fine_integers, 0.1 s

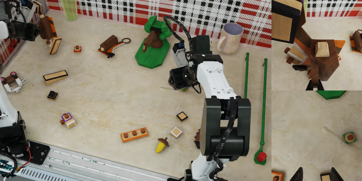R 323 -163 153, 38 44 -82, 62 -78 -13, 40. L 437 420 154, 79 -20 -58, -16 -98 13, 8. Camera -397 -216 952, 62 17 -77, 27 -96 0
32321,-16294,15288,-25934,-8432,-7429,4011,43698,42039,15428,26347,-1255,13327,776

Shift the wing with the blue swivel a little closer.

32342,-16303,15311,-25935,-8431,-7438,4046,45217,43277,13342,26319,-2398,15139,0
